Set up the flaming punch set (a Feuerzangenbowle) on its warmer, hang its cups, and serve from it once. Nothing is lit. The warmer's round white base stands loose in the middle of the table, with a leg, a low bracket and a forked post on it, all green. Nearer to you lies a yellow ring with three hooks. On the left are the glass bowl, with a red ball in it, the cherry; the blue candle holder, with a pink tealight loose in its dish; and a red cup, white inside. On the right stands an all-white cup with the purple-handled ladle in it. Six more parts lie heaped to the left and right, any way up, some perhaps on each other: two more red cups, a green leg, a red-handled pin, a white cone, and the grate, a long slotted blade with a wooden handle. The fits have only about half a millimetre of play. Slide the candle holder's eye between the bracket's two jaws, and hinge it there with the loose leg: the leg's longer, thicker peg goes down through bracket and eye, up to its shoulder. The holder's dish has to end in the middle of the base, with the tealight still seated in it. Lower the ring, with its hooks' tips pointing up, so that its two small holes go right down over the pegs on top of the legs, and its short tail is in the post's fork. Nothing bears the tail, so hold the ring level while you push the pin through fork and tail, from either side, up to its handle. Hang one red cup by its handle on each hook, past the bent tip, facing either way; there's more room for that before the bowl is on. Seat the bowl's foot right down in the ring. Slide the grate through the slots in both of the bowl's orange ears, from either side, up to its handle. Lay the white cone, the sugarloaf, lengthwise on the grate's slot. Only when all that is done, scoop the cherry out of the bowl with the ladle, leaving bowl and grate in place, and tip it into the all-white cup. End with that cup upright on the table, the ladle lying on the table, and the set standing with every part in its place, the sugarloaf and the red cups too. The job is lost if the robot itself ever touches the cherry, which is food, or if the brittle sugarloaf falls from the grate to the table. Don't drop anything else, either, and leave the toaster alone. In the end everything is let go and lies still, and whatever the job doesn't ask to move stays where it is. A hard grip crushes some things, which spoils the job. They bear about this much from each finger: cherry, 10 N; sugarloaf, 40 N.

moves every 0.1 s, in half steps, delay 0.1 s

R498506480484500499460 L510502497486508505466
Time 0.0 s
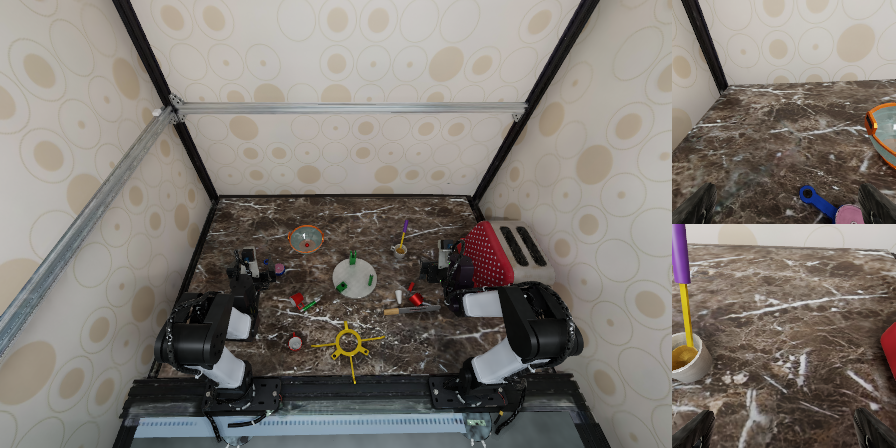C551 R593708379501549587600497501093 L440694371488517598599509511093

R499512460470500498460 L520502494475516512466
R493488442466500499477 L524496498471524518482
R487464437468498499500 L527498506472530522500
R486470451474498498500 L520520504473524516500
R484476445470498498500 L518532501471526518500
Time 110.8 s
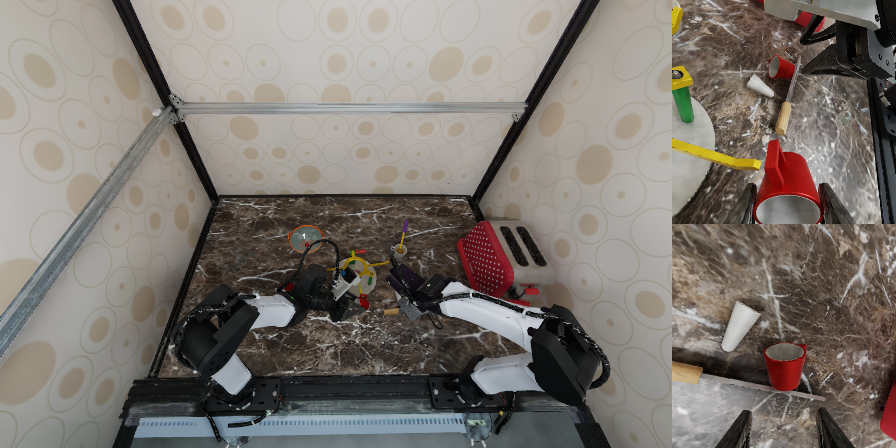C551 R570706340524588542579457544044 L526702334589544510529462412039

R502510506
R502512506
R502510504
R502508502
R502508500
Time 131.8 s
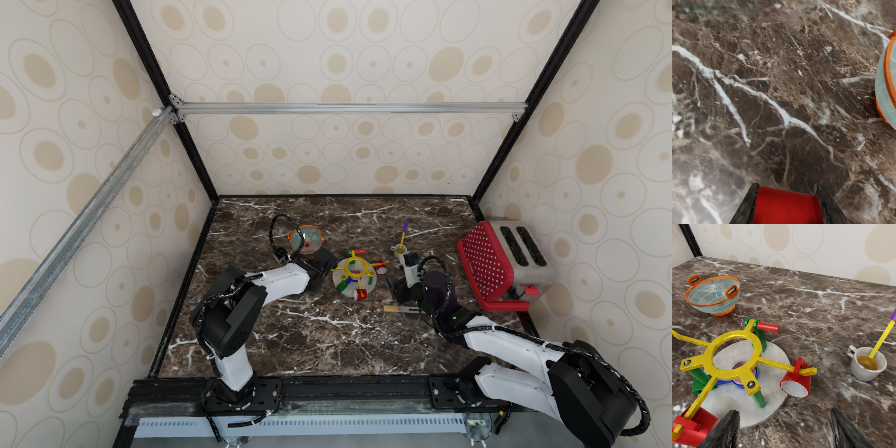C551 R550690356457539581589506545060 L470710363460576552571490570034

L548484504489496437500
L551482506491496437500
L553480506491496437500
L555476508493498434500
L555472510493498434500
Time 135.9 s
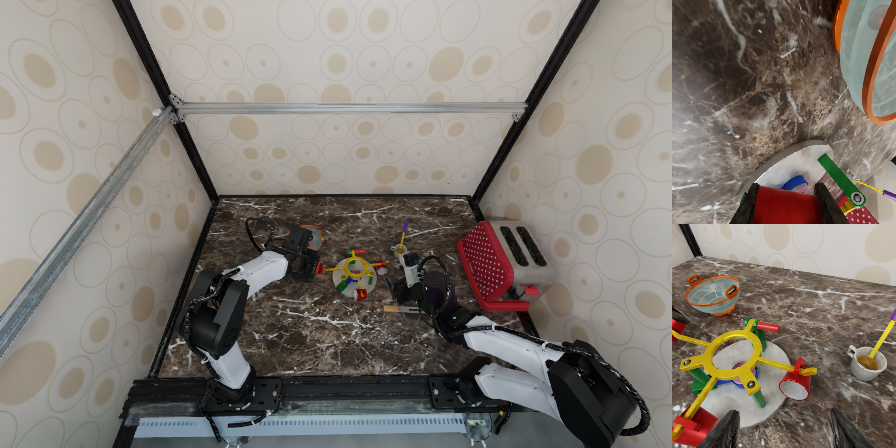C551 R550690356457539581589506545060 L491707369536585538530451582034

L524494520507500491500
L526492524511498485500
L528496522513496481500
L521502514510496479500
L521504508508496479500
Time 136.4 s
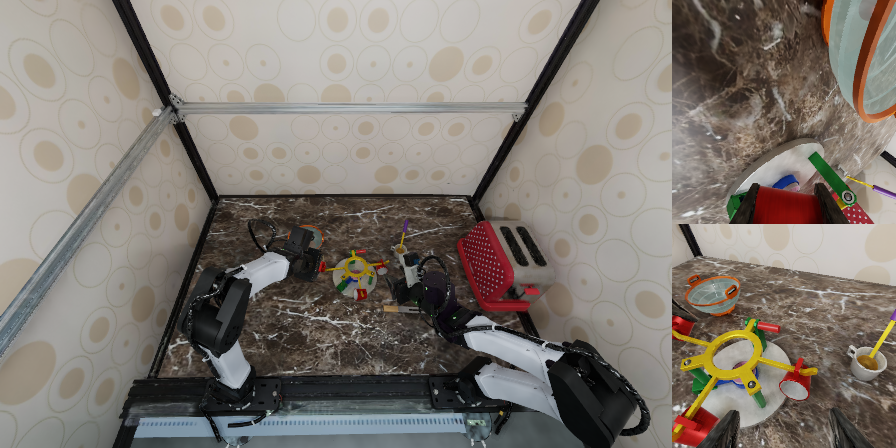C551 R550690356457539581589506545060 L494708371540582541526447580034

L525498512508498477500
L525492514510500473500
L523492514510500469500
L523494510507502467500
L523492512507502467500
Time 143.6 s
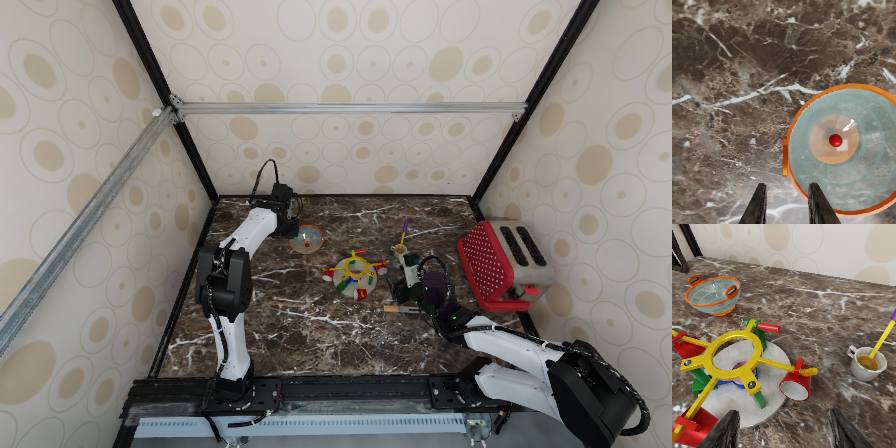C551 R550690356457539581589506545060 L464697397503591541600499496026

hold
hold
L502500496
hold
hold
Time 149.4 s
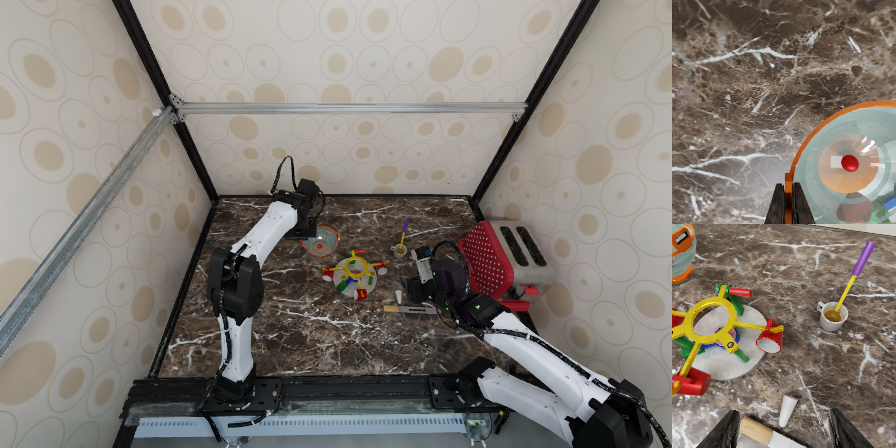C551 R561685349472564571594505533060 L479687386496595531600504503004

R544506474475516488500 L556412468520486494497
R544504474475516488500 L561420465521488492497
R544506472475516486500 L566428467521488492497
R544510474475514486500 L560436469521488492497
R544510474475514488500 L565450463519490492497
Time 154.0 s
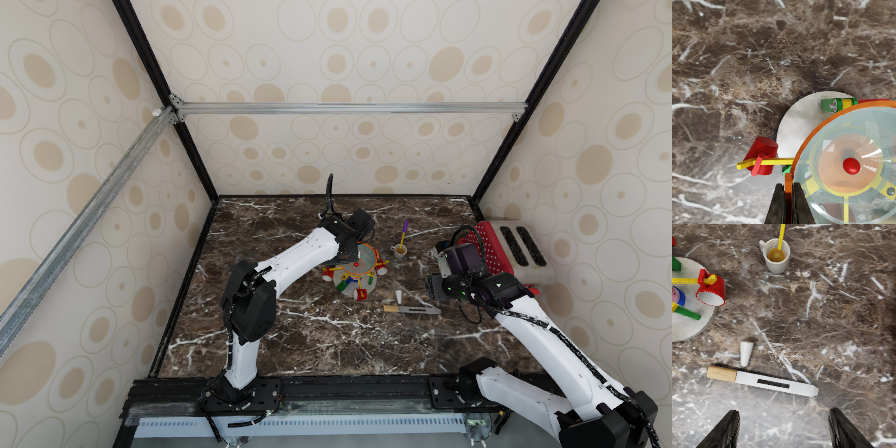C551 R578681342494585552599499514060 L508688367495592540599501510004

L500504502
L500504502
L500504502
L500504502
L500504502
L500504502
L500504502
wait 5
L498504500498500502518
L498504500498500502518
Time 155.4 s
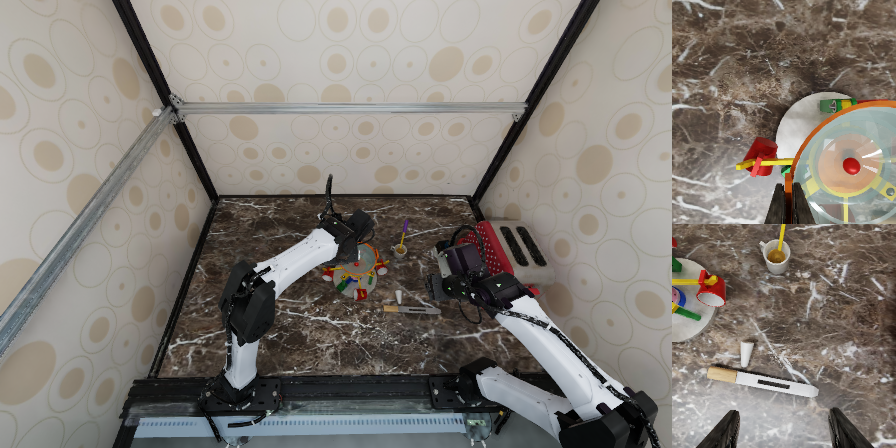C551 R578681342494585552599499514060 L508688367496591541599500510005

L498504498498500502514
L496506494494500502500
L495508492494502502500
L495508492494502502500
R523486486496506498500 L488496479491500507500
R544470472492512497500 L479484468485500511500
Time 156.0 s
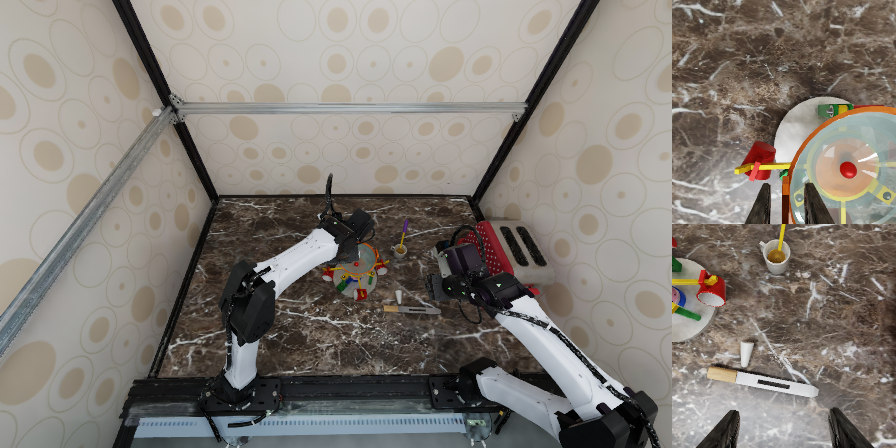C551 R578681342494585552599499513060 L508687368496591542599500510021

R546468470492512497500 L482480469487500509500
R554466468494518498500 L486456469489500509500
R565476465494524498500 L487440465489502509500
R566482469494526498500 L487434465491502507500
R562480471496526500500 L510440473494510502500
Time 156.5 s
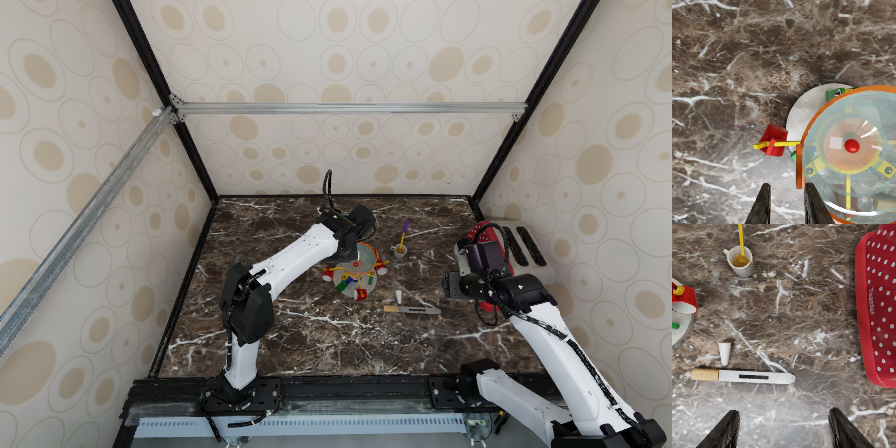C551 R590675339503585553600499497060 L506679364493592538599504509021

R558480473496524500500 L530450478496518500500
R558482473496524500500 L551450484500526496500
R562480473496526502500 L562472477496536500500
R566480471496526502500 L566496467492544505500
R548484476496518502500 L552512468489538507500
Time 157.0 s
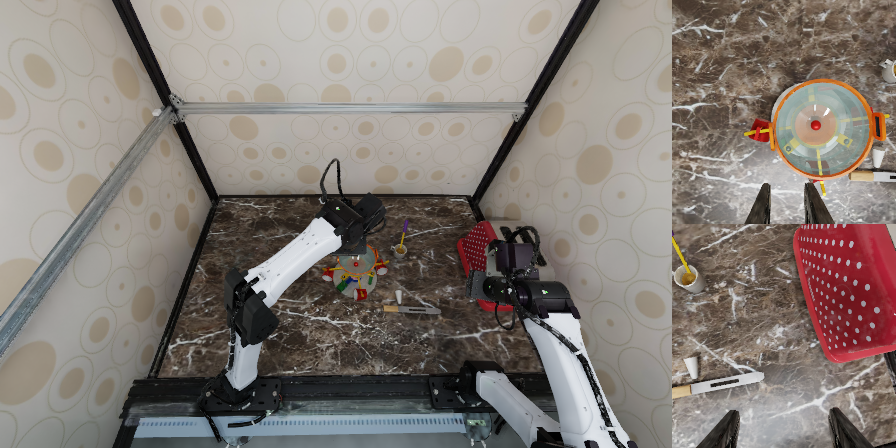C551 R605671335516584551597498474060 L513667361500591542600501497021

R542484477498514502500 L553514464489542507500
R542486477498512502500 L559510465488546505500
R531488482498508502500 L565508461490554505521
R509492489 L569508458491558507521
R486496497496490504500 L567512457489558507511
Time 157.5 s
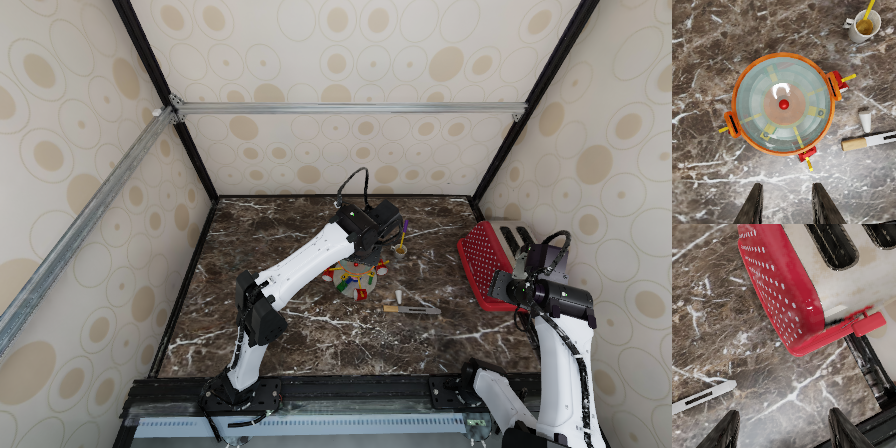C551 R617668331525584548591497458060 L524667354507593537595505471036

R486498499496490504500 L565512461489558507500
R488498499498492504500 L563516461489558507500
R488498497498494504500 L561520461488560505500
R492498497 L563524461490560505500
R494500498 L563526463490562503500
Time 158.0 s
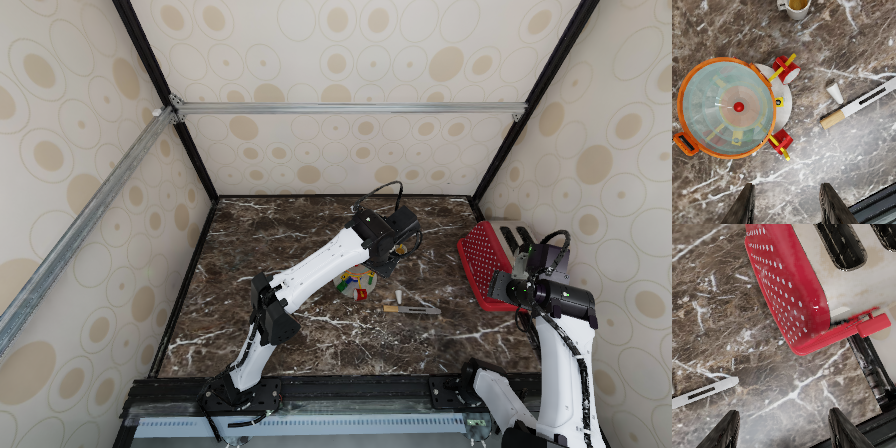C551 R616667331523584549592498461060 L534667348514594531582506443041

L565532465492562503500
L564538467492562503500
L560546471494562500500
L560552477494562498500
L551560484494562498500
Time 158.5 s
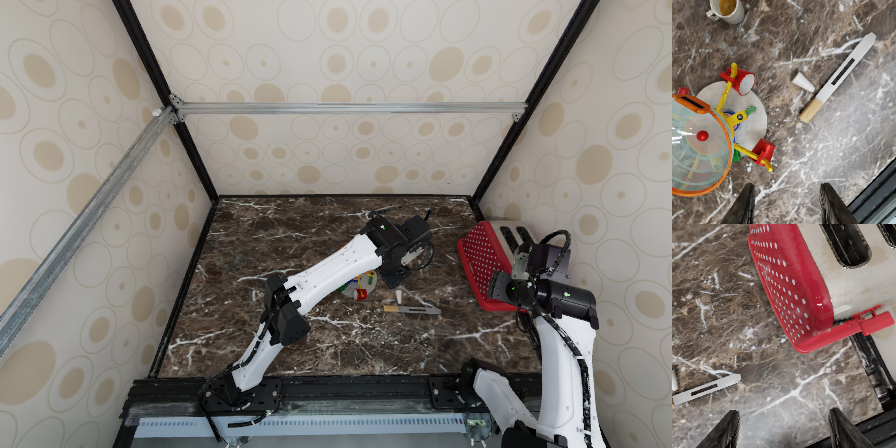C551 R615667330522585549592499461060 L543672342519596522557507418041

L545572486494562500500
L535586489492562503500
L529590492492562501500
L524594494492560501500
L520596496492558501500
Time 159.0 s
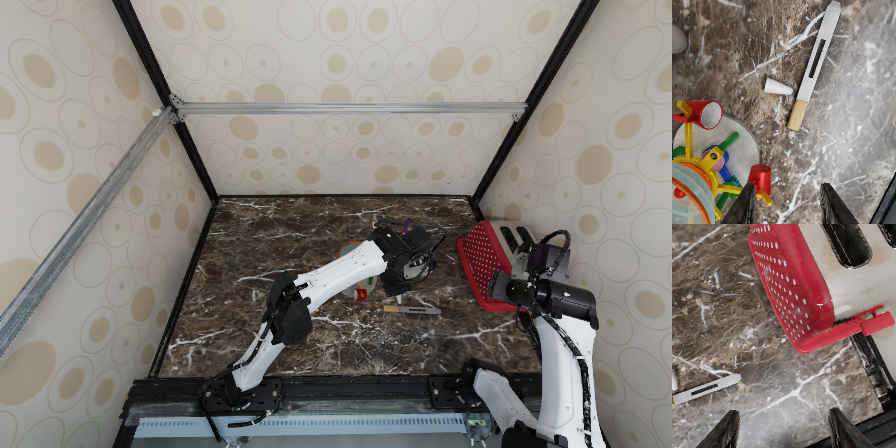C551 R615667330522585549592499462060 L548683339522597512525506403041

L516592503492546499500
L516586505492534499500
L516574503492524497500
L516558503494518496500
L512550499492512497500
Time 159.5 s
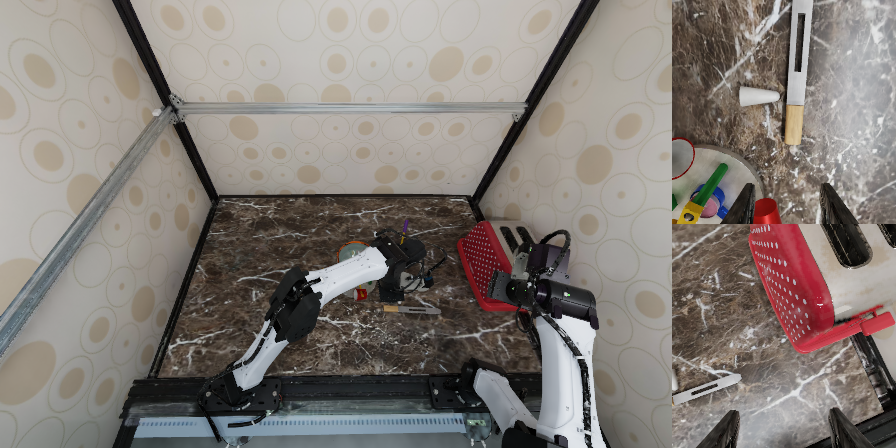C551 R615667330521585549592499462060 L549699339520598504500504400041

L510544497492508497500
L508544493492506499500
L506544494490504499500
L506544494490504499500
L505544492490502499500
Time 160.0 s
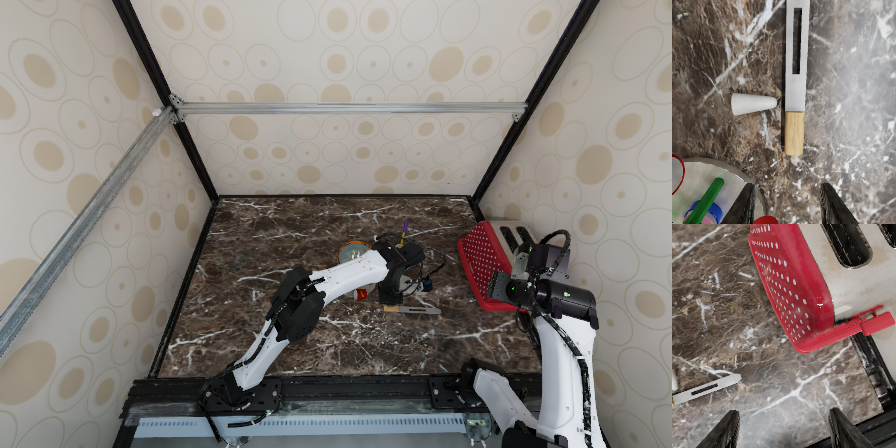C551 R615667330521585549592499462060 L549704339520598503496504400041

L505544492490502499500
L505538492490502499500
L507532491490502499500
L505528492492502499500
L505524492492502499500
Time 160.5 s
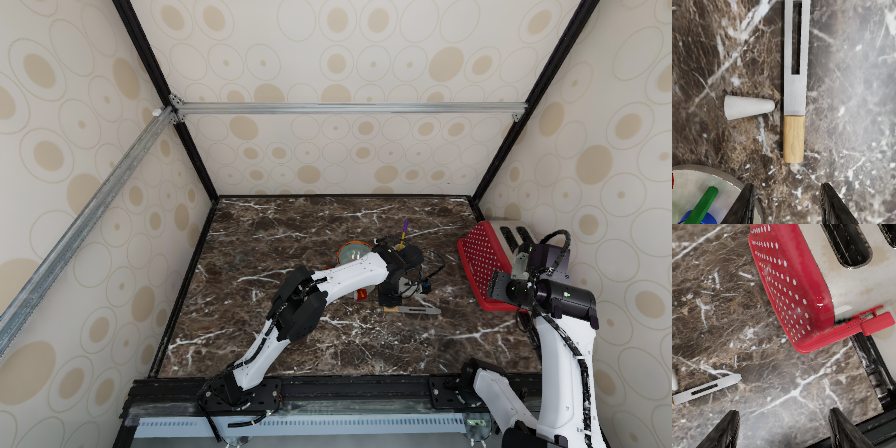C551 R615667330521585549592499462060 L549707339520598503496504400041

L503524492490502499500
L505522492490502499500
L503520492492502499500
L502514496
L500504498
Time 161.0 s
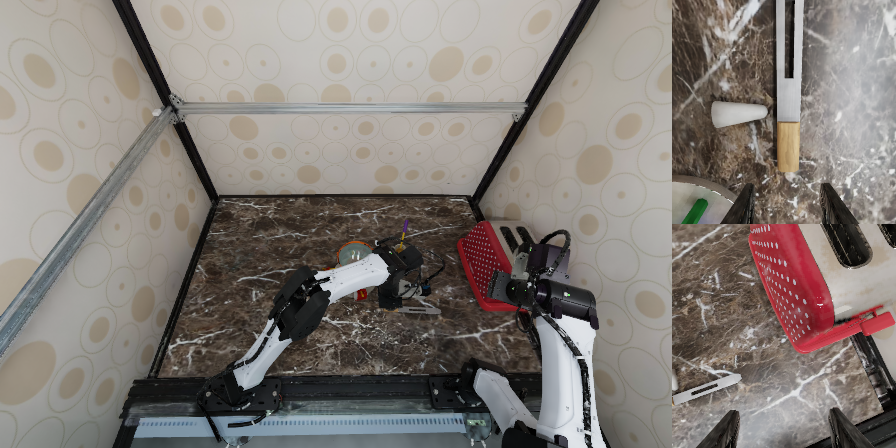C551 R615667330521585549592499462060 L550710338520598500496501400041

hold
hold
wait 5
L508516503
L514530503502500498500
L516538503
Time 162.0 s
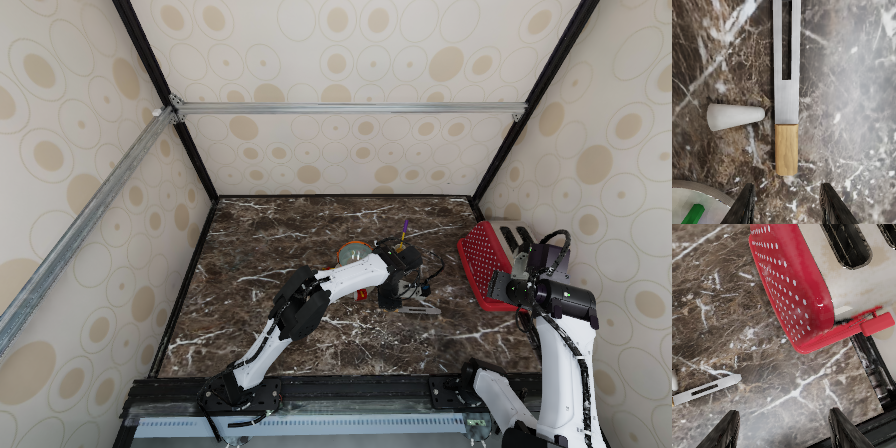C551 R615667330522585549592499462060 L550710338521598499495500400041

L514542501
L514536499
L514528499
L512524497
L510516497
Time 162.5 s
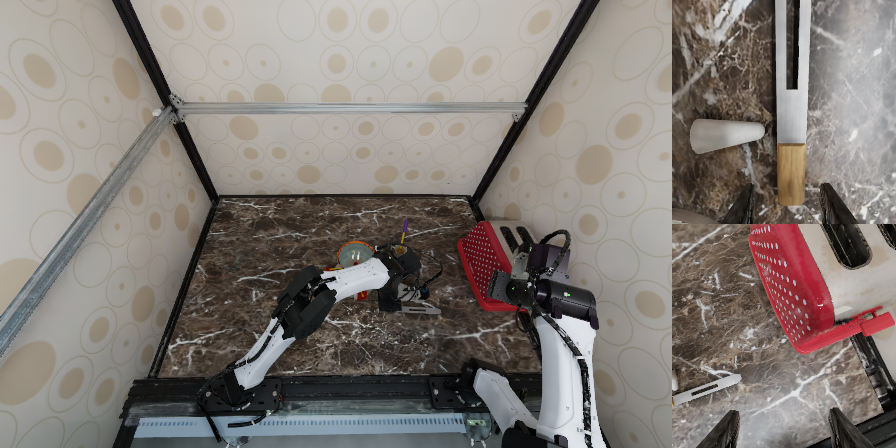C551 R615667330522585549592499462060 L551717339521598499495500400041

L508518495
L508520495500500502500
L506524494
L506524494
L504516496
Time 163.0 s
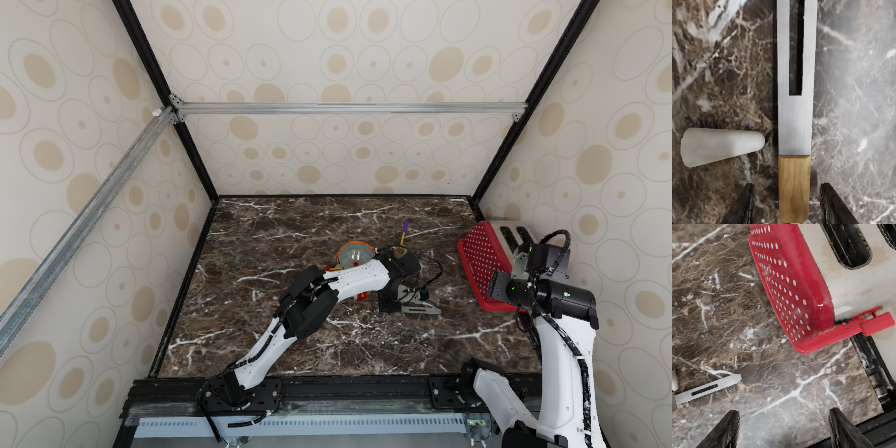C551 R615667330522585549592499462060 L551720339521598499495500400041

L504508496
L504506496
L504506496
L504504496
L504504496
L502504496
L502504498
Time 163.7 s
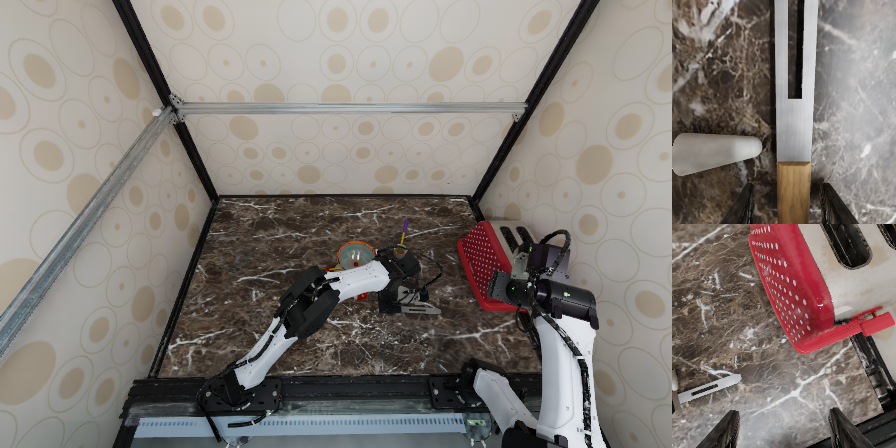C551 R615667330522585549592499462060 L552721339521598499495500400041

hold
hold
hold
hold
hold
L500498502500500502471
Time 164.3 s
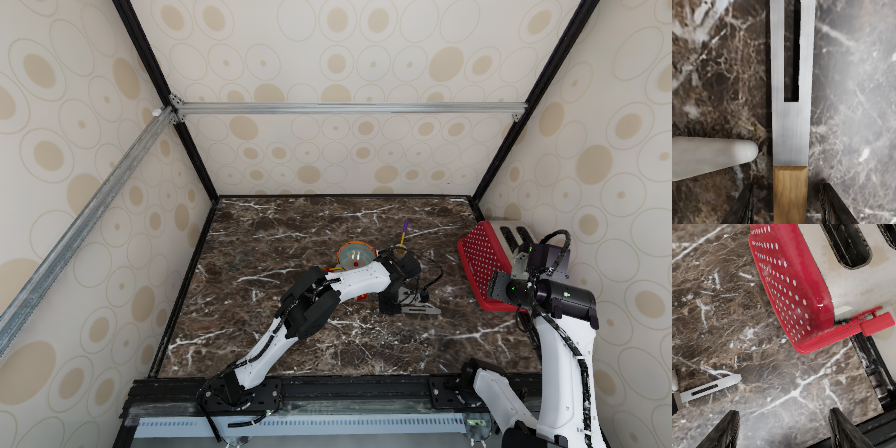C551 R615667330522585549592499462060 L552722338521598499496500400041

L500498502500500502471
L500498502500500500485
L502498500498500500494
L500498500498500500494
L502498500500500500494
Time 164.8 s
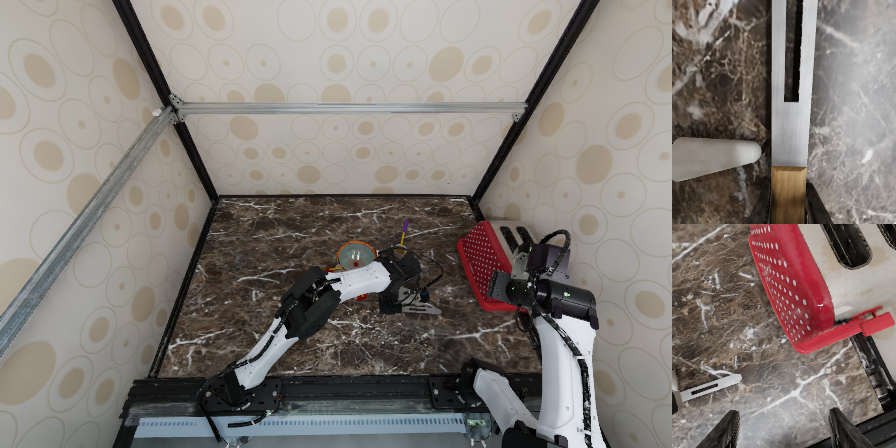C551 R615667330522585549592499462060 L552722339521598500496501400019

L500498500500500500504
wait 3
L483464489494500506500
L466430479489500515500
L466388479491498515500
L470360480493496511500
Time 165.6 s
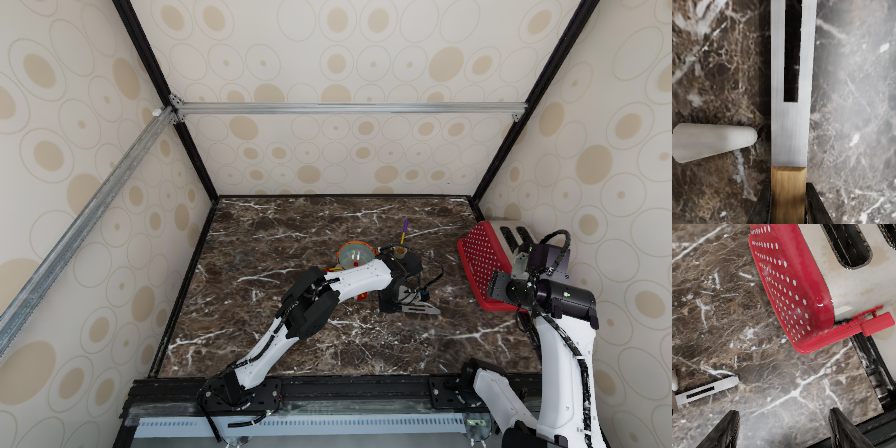C551 R615667330522585549592499462060 L551717338517599497496498400019

L479346492498496502500
L482340501504496494500
L462354507507496489500
L440374507509496487500
L412408503507496491500
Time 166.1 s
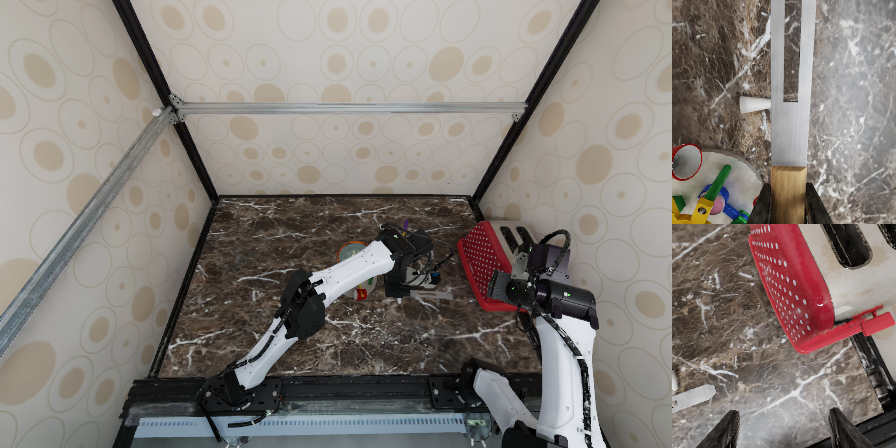C551 R615667330522585549592499462060 L550691339520598499497500400019

L400426504507496489500
L404444502507498489500
L440458503507502489500
L448470502507502489500
L440478499507504489500
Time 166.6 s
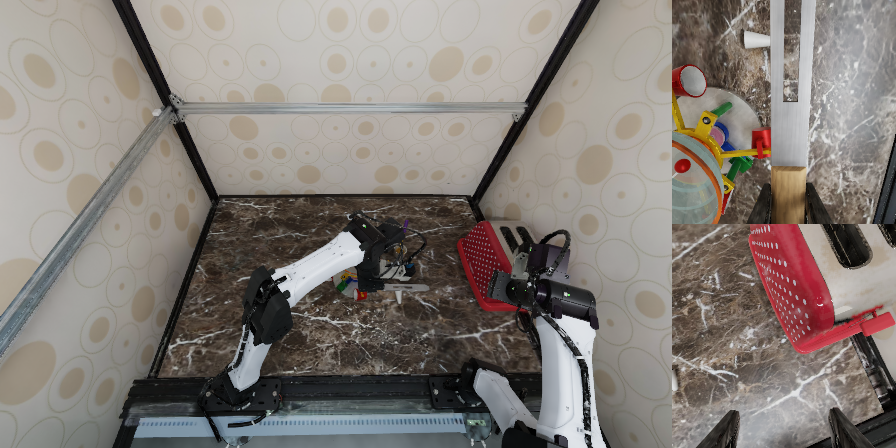C551 R615667330521585549592499462060 L532683338519598500502500400019

L419480494505502492500
L434470497507502489500
L438466499507502487500
L434474497507504487500
L419482494505504490500
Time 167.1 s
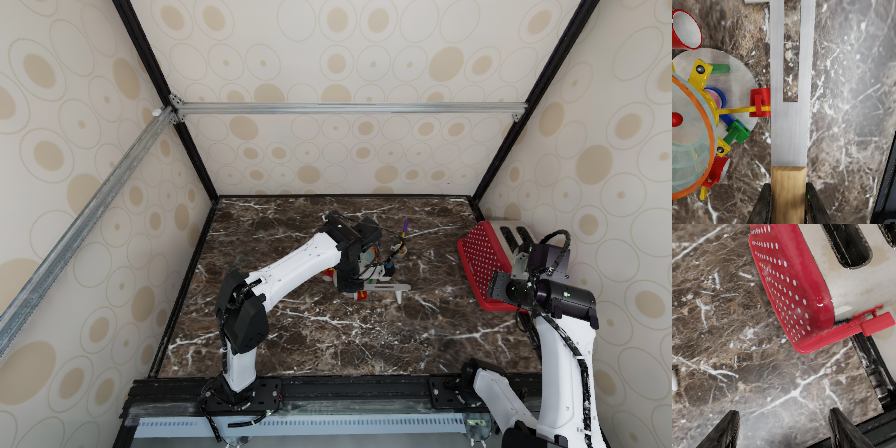C551 R615667330521585549592499462060 L519682338518598501504500400019

L435480495505504490500
L440478499505506490500
L434482501505508490500
L418488502503506492500
L438486501505506492500
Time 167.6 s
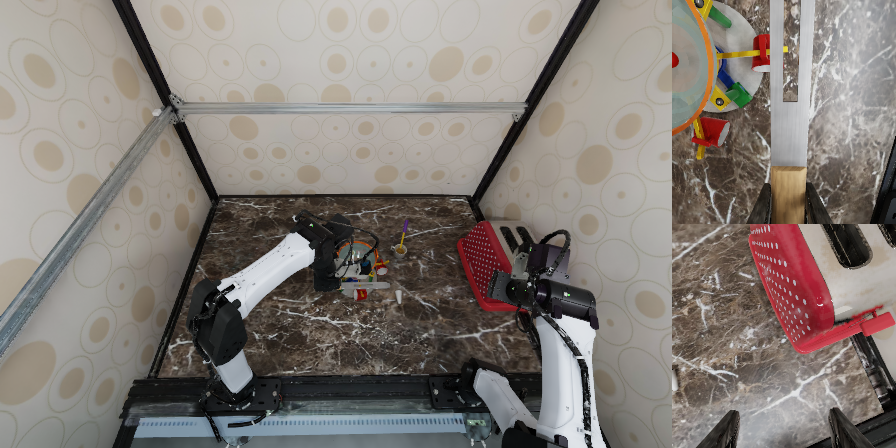C551 R615667330521585549592499462060 L502682339518598501506500400019

L442484505505508490500
L438486507503508490500
L423490512503506492500
L440488507504506494500
L444486506504506494500
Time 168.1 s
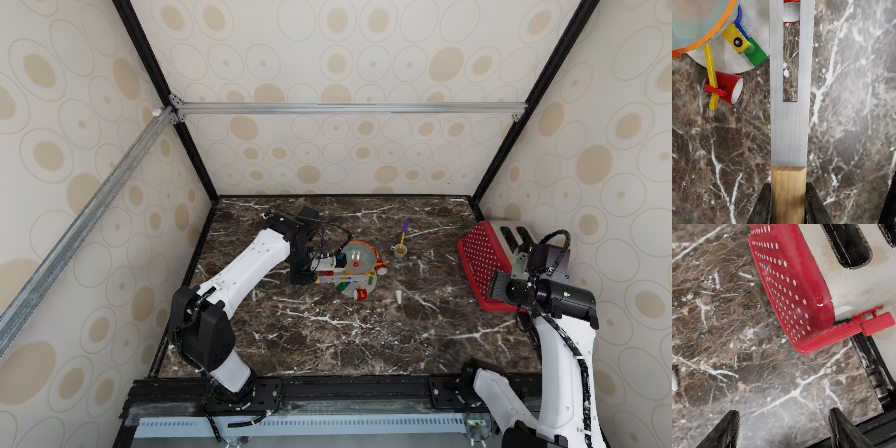C551 R615667330521585549592499462060 L489682343519598502508501400019

L443488513503506492500
L430488524503504492500
L445488516504504494500
L453488520504506494500
L454488528503504492500
